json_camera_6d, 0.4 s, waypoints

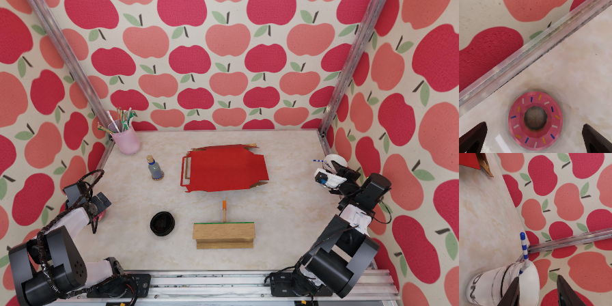R 376 53 811, -20 -58 79, 33 -79 -51, 37. L -552 227 873, -46 18 87, 66 -59 47, 93. Camera 861, -2 -65 -76
{"right": {"position": [0.376, 0.053, 0.811], "rotation": [-0.922, -0.163, -0.352, 0.334, -0.795, -0.507], "gripper": 0.037}, "left": {"position": [-0.552, 0.227, 0.873], "rotation": [-0.598, -0.787, -0.152, 0.658, -0.590, 0.468], "gripper": 0.093}}

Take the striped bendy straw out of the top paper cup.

{"right": {"position": [0.372, 0.060, 0.825], "rotation": [-0.915, -0.148, -0.374, 0.334, -0.799, -0.501], "gripper": 0.036}, "left": {"position": [-0.555, 0.227, 0.871], "rotation": [-0.597, -0.785, -0.165, 0.645, -0.591, 0.485], "gripper": 0.093}}
